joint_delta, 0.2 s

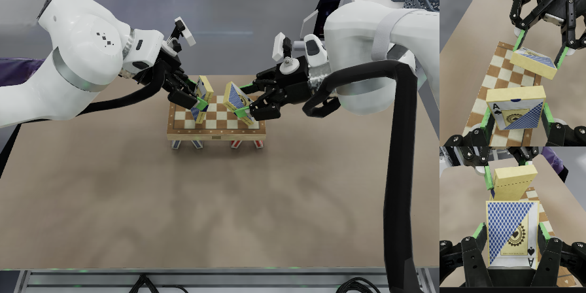R joints 76 3 -56 -127 84 127 -114, 522 -56 191, 11 86 -50, 98 -16 -7, 65. L joints -25 5 0 -118 -53 133 79, 532 39 194, 6 -68 -73, -93 -30 20, 65. Camera 23 -5 778, 54 0 -84, -1 -100 0

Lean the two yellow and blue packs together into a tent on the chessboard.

R475547497512570420442459 L507511502512483484566460
